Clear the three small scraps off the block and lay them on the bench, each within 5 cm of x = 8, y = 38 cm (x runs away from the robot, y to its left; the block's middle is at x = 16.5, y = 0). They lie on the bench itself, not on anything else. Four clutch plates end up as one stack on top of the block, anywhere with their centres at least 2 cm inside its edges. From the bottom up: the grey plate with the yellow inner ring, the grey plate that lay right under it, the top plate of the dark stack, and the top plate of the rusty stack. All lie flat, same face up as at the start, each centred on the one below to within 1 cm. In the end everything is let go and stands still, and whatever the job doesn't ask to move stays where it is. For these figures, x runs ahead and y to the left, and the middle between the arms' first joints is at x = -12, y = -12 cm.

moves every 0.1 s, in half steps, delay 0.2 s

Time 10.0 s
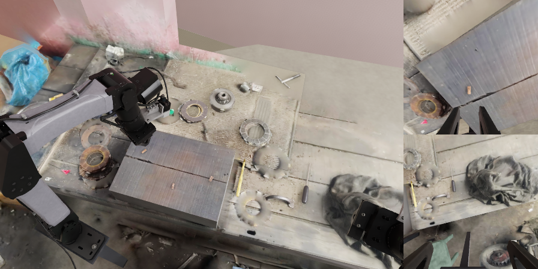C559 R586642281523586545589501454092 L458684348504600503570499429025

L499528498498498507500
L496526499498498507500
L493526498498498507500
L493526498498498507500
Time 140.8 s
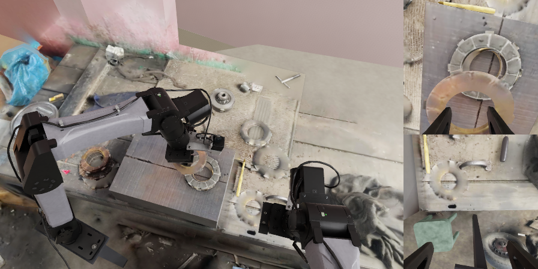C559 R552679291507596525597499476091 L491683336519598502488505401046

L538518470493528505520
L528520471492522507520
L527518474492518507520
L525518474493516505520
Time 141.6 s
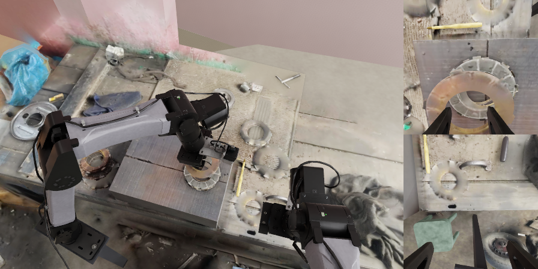C559 R552679291507596525597499476091 L499684335519598499470505405046

L508534480491504505519
L507534478492504507519
L505534479492504507520
L506532481492504507519
L506530481493504505519
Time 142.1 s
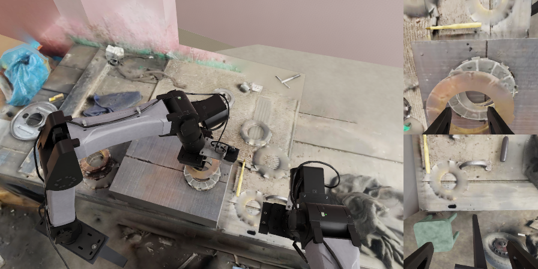C559 R552679291507596525597499476091 L499685334519598499470505405046

L506528481493504505519
L506528481493504505519
L504528482493504505519
L504528482493504505519
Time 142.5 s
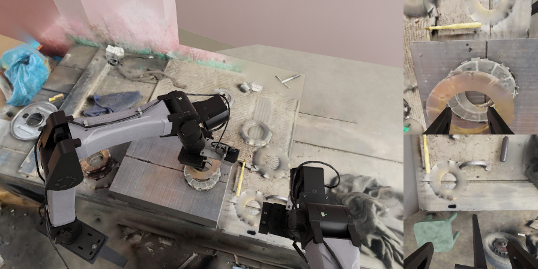C559 R552679291507596525597499476091 L499685334519598499470505405046

L504528480493504505519
L504526480493504505519
L504524482493504505519
L506524481493504505519
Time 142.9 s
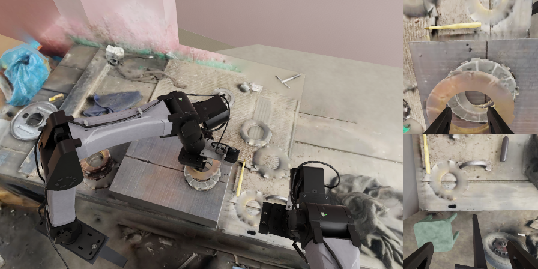C559 R552679291507596525597499476091 L499686334519598499470505405046

L506524481493504505519
L506524481493504505519
L506524481493504505519
L506524481493504505519
L505522483493504505519
L500516489495502504519
L498508494497500503519
L499502496498500501519
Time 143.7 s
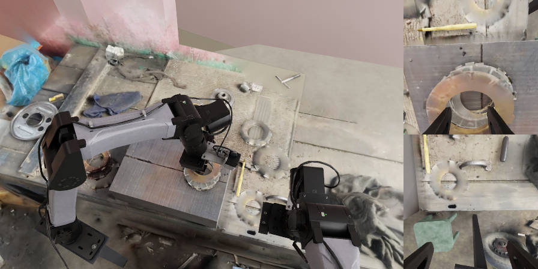C559 R552679291507596525597499476091 L500688332517598496468502405046

L497502497498500501519
L497502497498500501519
L497502499499500503519
L497504499499500503519
L497502499499500503519
L497502499499500503519
L497502499500500500519
L497502499500500500519
L496504499499500503519
L492504501499500503519
L490506501498500505519
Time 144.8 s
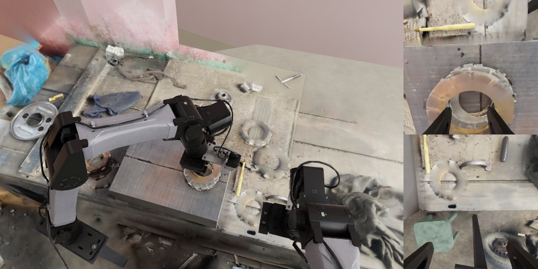C559 R552679291507596525597499476091 L500689332517598496468501405046

L487506500498500505519
L489506500498500505519
L491506499499500503519
L491506499499500503519
L491506499499500503519
L491502499499500503519
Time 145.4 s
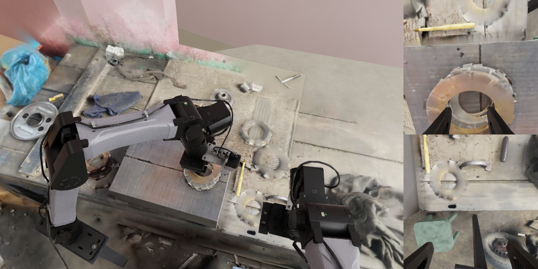C559 R551679291507596525597499476091 L500689332516599495467501405046

L494500500499500503519
L494500500499500503519
L494500500499500503519
L494500500499500503519
L494500500499500503519
L496500501499500503519
L496500501498500501519
L496500501498500501519
L496500501498498501519
L496500501501498502519
L496500501501498502519
L496500501501498502519
L496500501501498502519
L497500503501498502519
L497500503501498502519
L496500501501498502519
L496500501501498502519
L497500503501498502519
L495500504501498502519
L496500501501498502519
L494504502499500503519
L495510504499500503519
L493514505499500503519
L491518505498500505519
L491522505496500506519
L491522505496500508519
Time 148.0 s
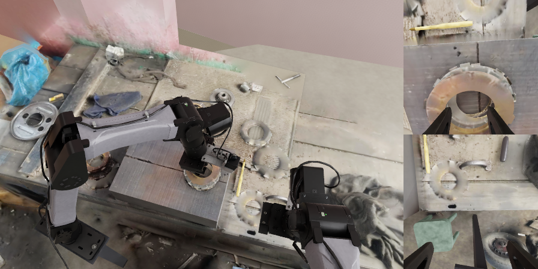C559 R551679291507596525597499476091 L499690332515599495466500406046

L493522505496498506519
L494518506498498505519
L494518506498498505519
L494520506498498505519
